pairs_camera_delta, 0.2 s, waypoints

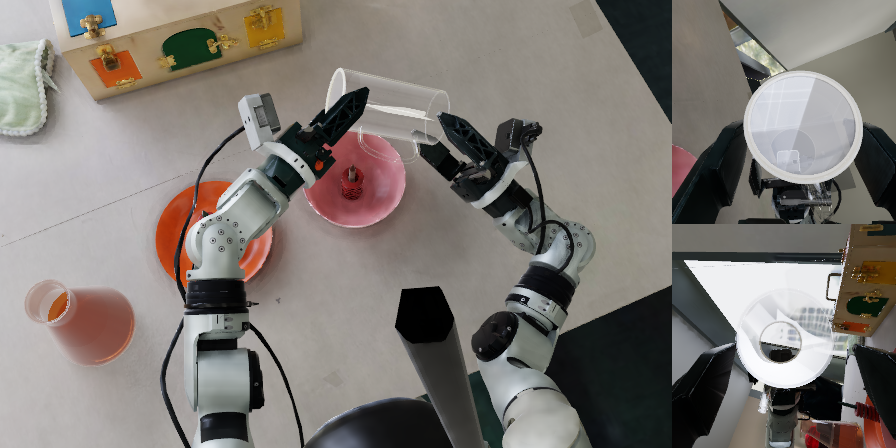R 112 -110 835, -73 -67 -14, -28 10 96, 82. L 16 -135 801, 64 -73 23, 29 -4 -96, 67. Camera 925, 0 -30 -96

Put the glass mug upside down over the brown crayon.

R: position x=+22 y=+17 z=+1 rotation rx=+0.9 ry=+0.0 rz=+0.3 grip=+1 | L: position x=+0 y=+0 z=-2 rotation rx=+0.5 ry=-0.2 rz=+0.4 grip=-41
